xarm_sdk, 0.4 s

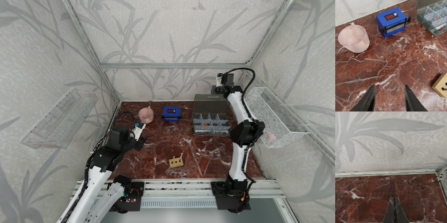R 618 -310 257, 79 -3 -61, -4 -100 0, 0. L 238 201 224, 66 -39 -64, -51 -86 -1, 40. Camera -45 55 798, 63 1 -77, 0 -100 -1
right.set_servo_cartesian([617.9, -309.5, 256.7, 179.9, -52.6, -2.1])
right.set_gripper_position(0)
left.set_servo_cartesian([238.0, 201.4, 224.4, -179.5, -50.4, -31.1])
left.set_gripper_position(363)

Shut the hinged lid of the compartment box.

right.set_servo_cartesian([601.5, -309.4, 228.2, 179.5, -45.5, -2.3])
left.set_servo_cartesian([238.1, 201.2, 224.4, -179.5, -50.4, -31.2])
left.set_gripper_position(369)
